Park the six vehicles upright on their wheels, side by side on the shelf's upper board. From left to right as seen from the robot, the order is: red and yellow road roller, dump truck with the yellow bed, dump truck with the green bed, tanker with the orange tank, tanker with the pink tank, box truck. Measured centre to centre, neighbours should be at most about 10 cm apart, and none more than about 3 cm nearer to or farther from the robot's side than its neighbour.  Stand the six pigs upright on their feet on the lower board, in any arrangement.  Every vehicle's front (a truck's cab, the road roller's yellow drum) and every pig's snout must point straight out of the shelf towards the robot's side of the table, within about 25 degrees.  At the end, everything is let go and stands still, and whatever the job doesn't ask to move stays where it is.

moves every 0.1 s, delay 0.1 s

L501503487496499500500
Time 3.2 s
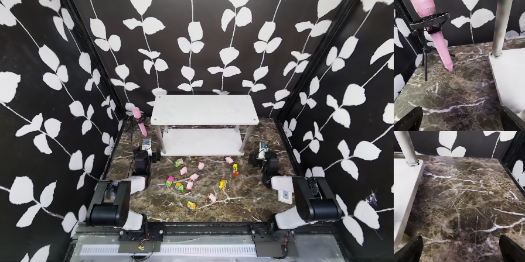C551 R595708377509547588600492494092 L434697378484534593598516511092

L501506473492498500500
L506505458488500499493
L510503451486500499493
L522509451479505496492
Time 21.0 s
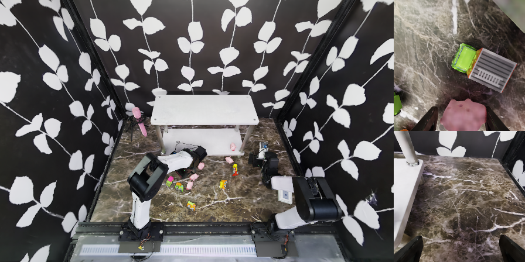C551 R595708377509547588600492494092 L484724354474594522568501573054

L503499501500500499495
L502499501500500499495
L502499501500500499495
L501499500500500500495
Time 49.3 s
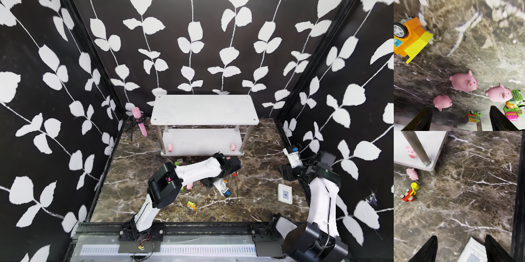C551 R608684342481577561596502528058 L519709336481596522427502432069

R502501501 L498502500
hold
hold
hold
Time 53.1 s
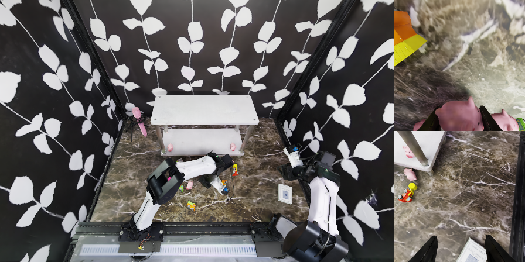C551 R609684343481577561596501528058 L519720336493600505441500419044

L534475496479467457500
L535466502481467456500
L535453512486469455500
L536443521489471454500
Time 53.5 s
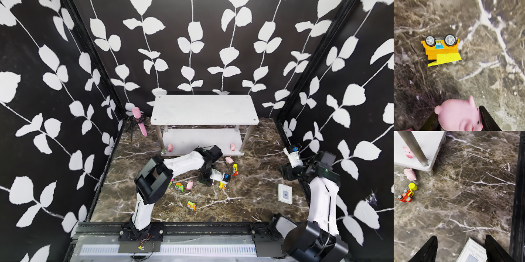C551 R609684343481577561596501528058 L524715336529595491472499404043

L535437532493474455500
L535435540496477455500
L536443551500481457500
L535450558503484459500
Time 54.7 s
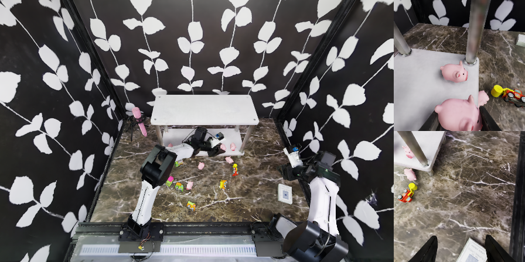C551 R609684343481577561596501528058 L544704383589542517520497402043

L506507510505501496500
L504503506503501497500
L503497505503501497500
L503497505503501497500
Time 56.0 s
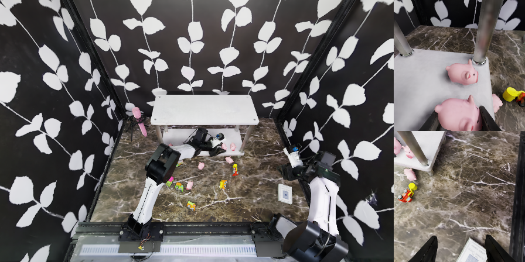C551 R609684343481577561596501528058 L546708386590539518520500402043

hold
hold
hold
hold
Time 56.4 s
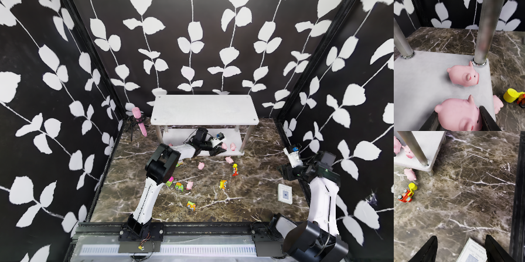C551 R609684343481577561596501528058 L546707386590539518520500402043

hold
L500500499500500500538
L499500499500500500538
L499500499500500500522
hold
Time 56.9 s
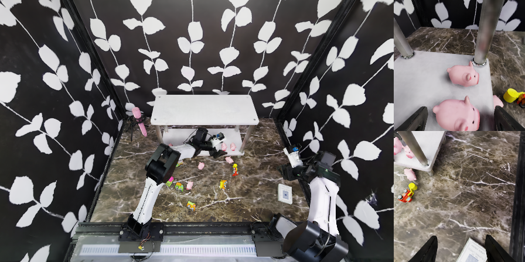C551 R609684343481577561596501528058 L546707386590539518520500402080

L487492494499502501500
L476485489498503502500
L466484483497503505500
L463480479498503508500
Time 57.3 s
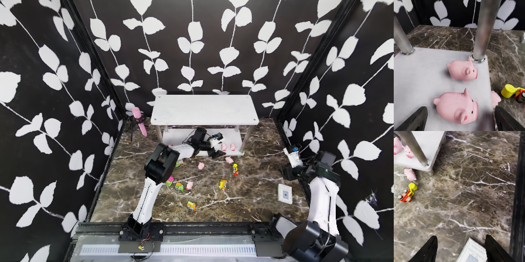C551 R609684343481577561596501528058 L542708385590540517519498402080

L453486463498506517500
L443499447496508525500
L434507434494510531500
L430511430494511535500
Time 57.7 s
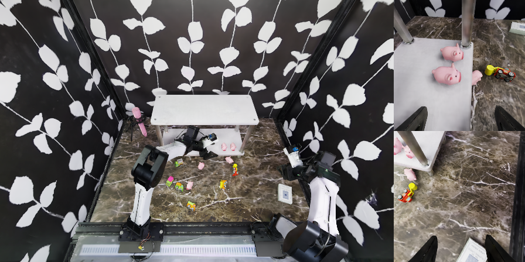C551 R609684343481577561596501528058 L531702379586549514516499401080

L432511428495514538500
L435510426495517540500
L438510428497519544494
L441509430498520547494
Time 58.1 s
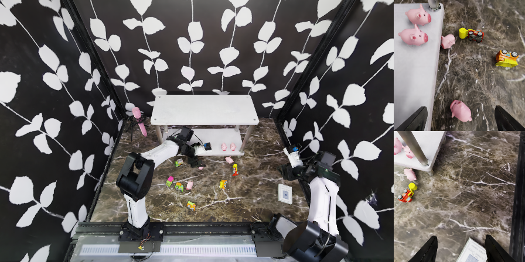C551 R609684343481577561596501528058 L512702360565576504504501400079

L449508438501521550493
L453505447504522552500
L457502458508519552495
L459500465511516553500
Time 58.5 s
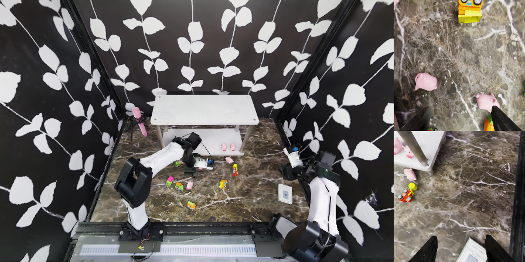C551 R609684343481577561596501528058 L505704345533594496485501401072

L464501472513513549500
L468503477514512545500
L473508483512509536500
L478510489511508528500
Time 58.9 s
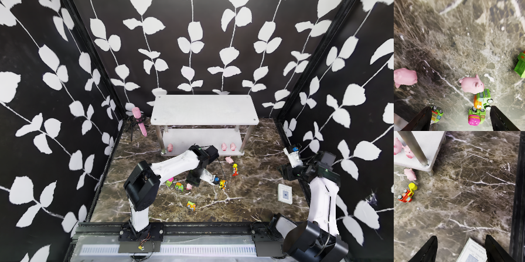C551 R609684343481577561596501528058 L502706335489599508463503407070

L482508493505505517500
L483507493500503510500
L482505494498501507500
L483503494498501507500
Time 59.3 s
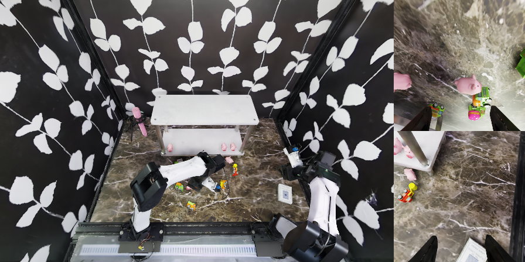C551 R609684343481577561596501528058 L502709333478597515457504410070

L484501494498500506500
L484500493498501507500
L484500493498501507500
L483500493498501507500
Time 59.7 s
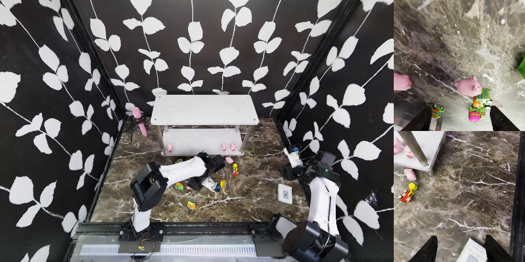C551 R609684343481577561596501528058 L502710333479597515457504410070

L484500494498500507500
L487498495498500505500
L492497498499500503500
L495497499
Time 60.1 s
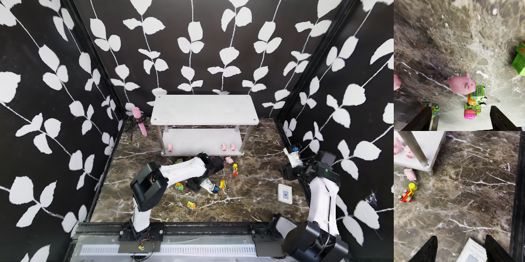C551 R609684343481577561596501528058 L499710331474596513457500410070

L498498500
hold
hold
hold
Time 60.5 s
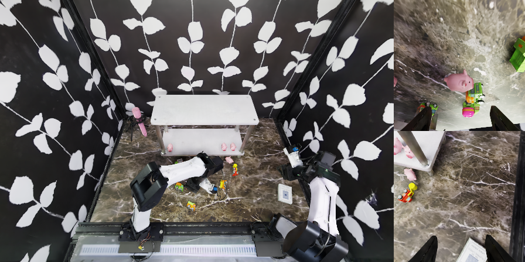C551 R609684343481577561596501528058 L498710331472595512457499410070

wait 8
L502514505502494497500
L503528510503487495500
L500537511503489496500
L499540510502493497500
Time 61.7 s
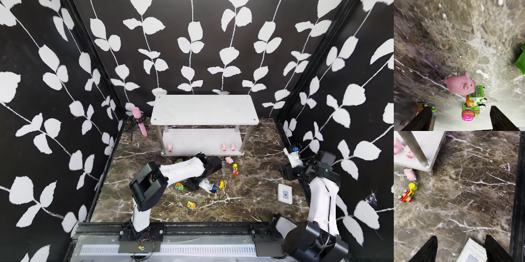C551 R609684343481577561596501528058 L497713332473596513462502408070

L499536506500498499500
L500530503499500500500
L501519501499500501500
L499513498498499502500
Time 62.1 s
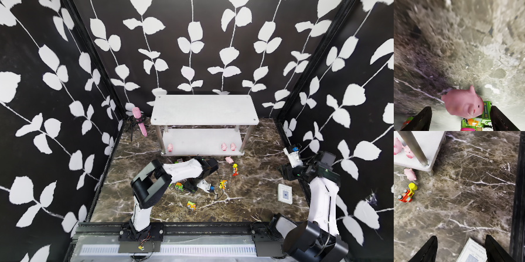C551 R609684343481577561596501528058 L495721334474596513465503406070

L499511497498499502495
L498511497498499502495
L498511497498500502495
L499510497498500502495
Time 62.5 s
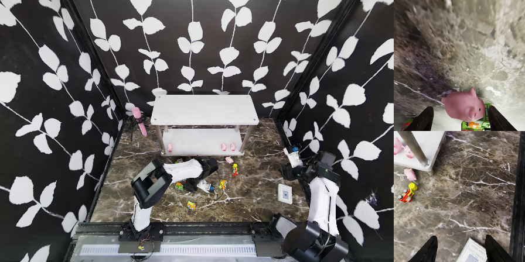C551 R609684343481577561596501528058 L495721334474596512465503406065

L500509498498500502495
L500509498498499502495
L500508498498499501495
L501505499499500500495
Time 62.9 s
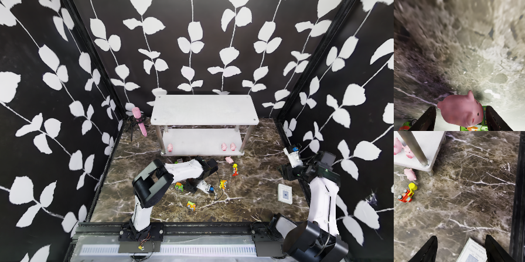C551 R609684343481577561596501528058 L494723333472595511465501406058

L502501500500500500495
L501501500500500500495
L501500500500500500495
L501500500500500500495
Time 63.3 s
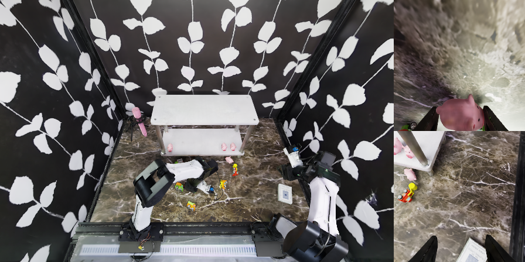C551 R609684343481577561596501528058 L494724333472595511465500406051

L501500500500500500495
L501500500500500500495
L501499500500500500495
L501499500500500500495
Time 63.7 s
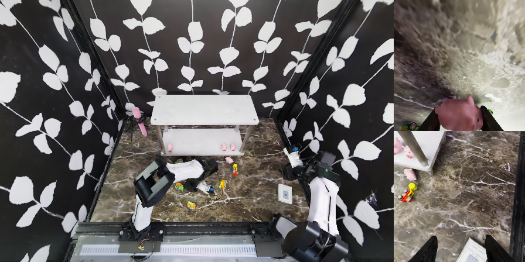C551 R609684343481577561596501528058 L494724333471595511465500406045

L501499500500500500495
L501499501500500500495
L500499501500499500495
L501499501500499500495
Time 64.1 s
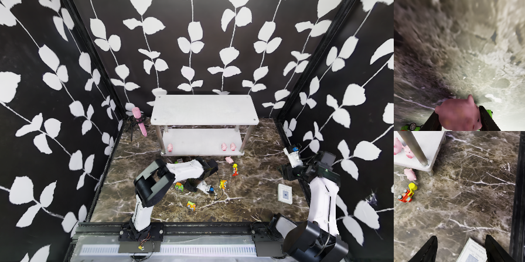C551 R609684343481577561596501528058 L494724333471595511465500406042

L501499500500500500508
L504486495496499495500
L507474490492497490500
L527470492489494473500
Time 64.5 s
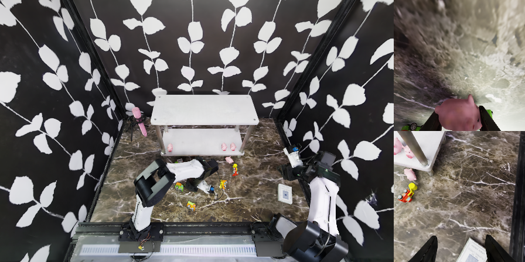C551 R609684343481577561596501528058 L495724333472595510466500406042

L544470496488491457500
L551466502489488448500
L553465505489488444500
L547459509490489445500
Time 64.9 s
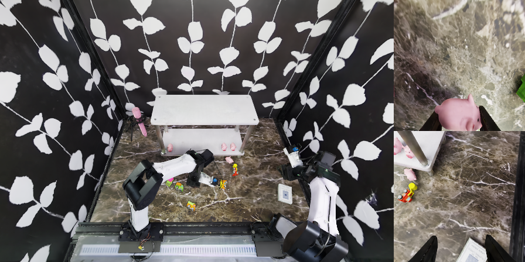C551 R609684343481577561596501528058 L503716333501600499476500403042

L543451515491489445500
L540442528495489446500
L538436537497490446500
L537439551502490449500
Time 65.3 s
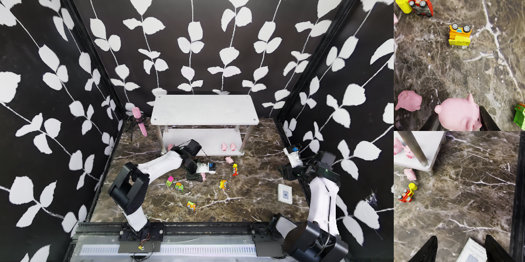C551 R609684343481577561596501528058 L512704340553585495494497400042

L536443561505490452500
L537458570507491459500
L537474576508491465500
L536489577508491472500
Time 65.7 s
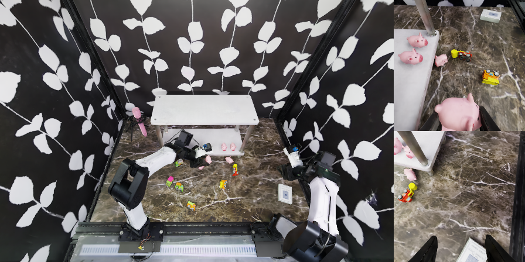C551 R609684343481577561596501528058 L520695358581558506509497400041

L534493577510490476500
L529497566511492481500
L524502555511494485500
L516504536510498490500
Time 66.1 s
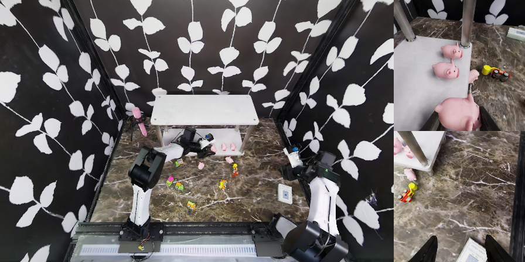C551 R609684343481577561596501528058 L529703379588545515519495402041

L510506523510500494500
L504501512508501496500
L501497507506501497500
L500497505505501498500
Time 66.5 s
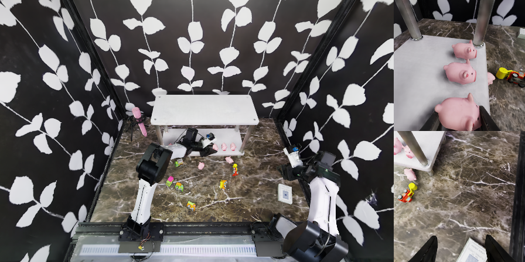C551 R609684343481577561596501528058 L532708384589541517521496402041

L500497505505501498500
L500497505505501498500
L500497505505501498500
L500497505505501498500
L500497505505501498500
L500497504504501498500
L500497503504500498500
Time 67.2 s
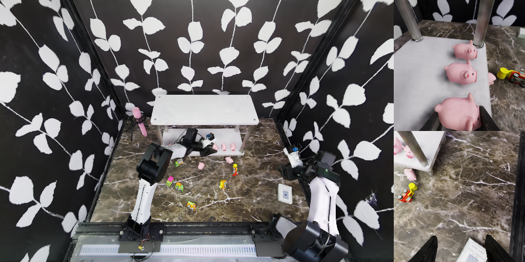C551 R609684343481577561596501528058 L532708385590541517520497402041

L500497502
L500497501
L500498500
hold
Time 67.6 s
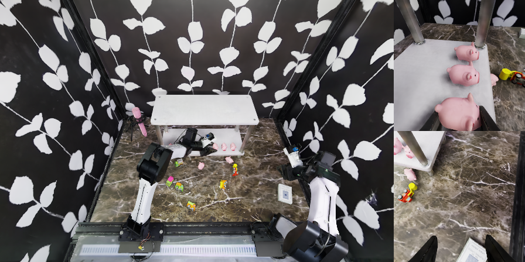C551 R609684343481577561596501528058 L532707386590539518520500402041

hold
hold
L499501498
hold
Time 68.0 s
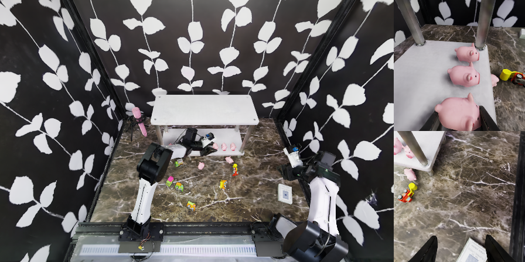C551 R609684343481577561596501528058 L532707386590538519520501402041

hold
hold
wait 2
L500498500499500500540
L499498500500500500540
